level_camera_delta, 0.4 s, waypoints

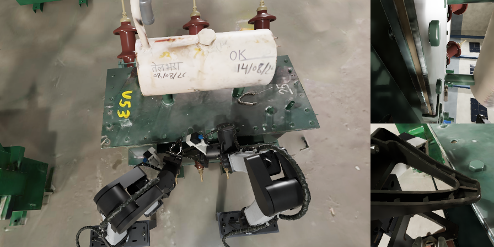R -12 801 207, -94 34 4, 13 24 96, 15. L -37 795 230, 30 21 93, 7 -98 20, 72. Camera 803, -1 92 38, 100 1 0

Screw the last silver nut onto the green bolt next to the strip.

R487506511504508490495 L500500500500500500499
